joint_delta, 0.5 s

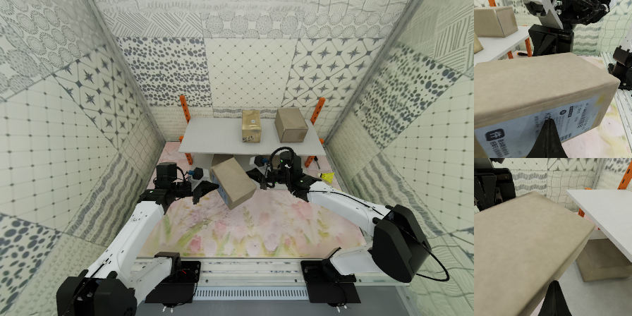R joints 32 87 57 9 -41 -20, 319 15 241, 26 92 -29, 97 -24 8, 0. L joints -2 64 46 -23 69 42, 254 138 252, 22 -94 -24, -97 -23 -1, 0. Camera -36 57 783, 63 0 -77, 0 -100 0

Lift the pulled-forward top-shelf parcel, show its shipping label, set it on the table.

R466504423489353338500 L389498380691416433501
